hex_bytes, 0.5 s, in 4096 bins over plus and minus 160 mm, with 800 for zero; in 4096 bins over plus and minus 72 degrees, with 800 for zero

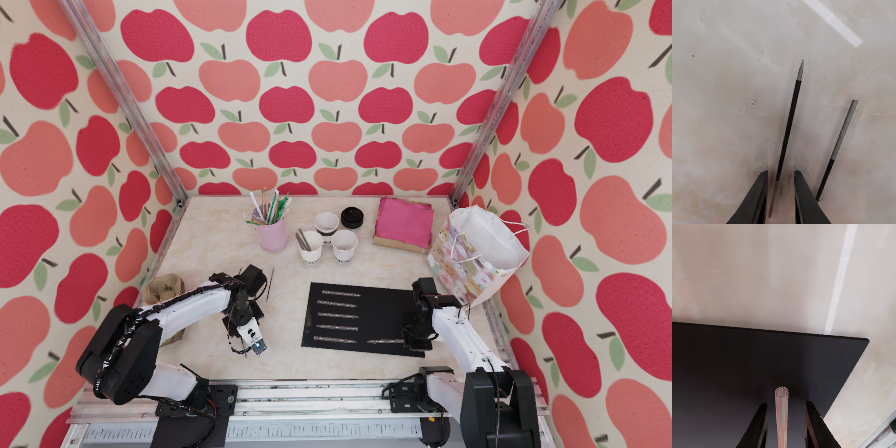R 219 869 258, -17 98 -1, 2 -1 -100, 25. L -246 873 287, 6 99 -8, -80 -1 -60, 18. Camera 890, 1 78 63, 100 -1 0

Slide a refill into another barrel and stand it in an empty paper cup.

80E7F880E8047FF7FEFFF7FE80C80E7FE8007FCCE8
